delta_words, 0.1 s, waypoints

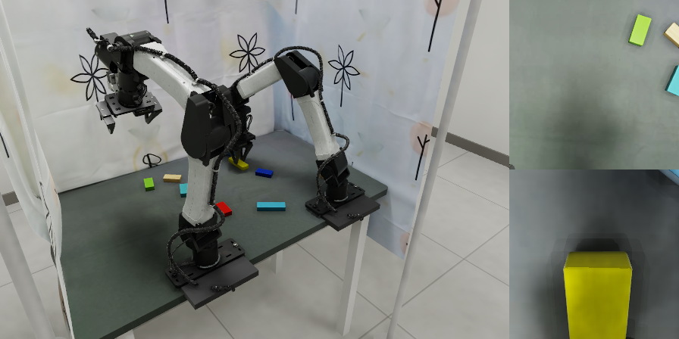R -55 733 1273, 0 100 0, 78 0 63, 26. L -319 459 978, -26 90 36, 81 -1 59, 94. Camera 762, 0 52 85, 100 0 0

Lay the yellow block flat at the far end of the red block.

R left 19 up 55 near 46 tipnear 1 tipright 1 close 13 L right 0
